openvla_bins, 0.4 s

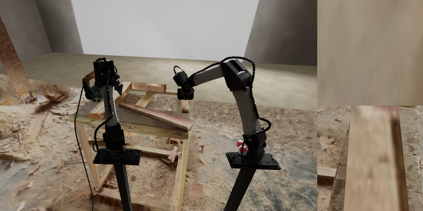R 179 -55 1074, 12 24 96, 99 0 -13, 44. L -317 -89 1139, 9 67 73, 97 10 -21, 94. Camera 1292, 0 -86 -51

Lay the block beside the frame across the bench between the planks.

64 117 85 139 65 97 0 149 81 93 163 147 124 255
